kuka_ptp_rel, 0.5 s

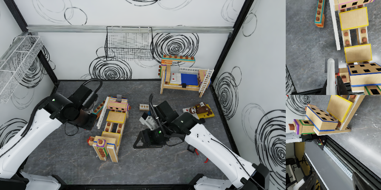R joints 39 70 67 -61 -38 28, 145 -55 233, -11 69 -72, 29 -67 -69, 56. L joints -35 80 89 -82 -13 -14, 244 180 258, 36 1 -93, -31 -94 -13, 10. Camera -131 -49 897, 64 -2 -77, -1 -100 1

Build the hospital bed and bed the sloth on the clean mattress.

R: GRIP(55.7)
L: PTP_REL {A1 -24.42, A2 -21.36, A3 -22.10, A4 9.57, A5 -15.43, A6 -21.44}
L: GRIP(0.0)
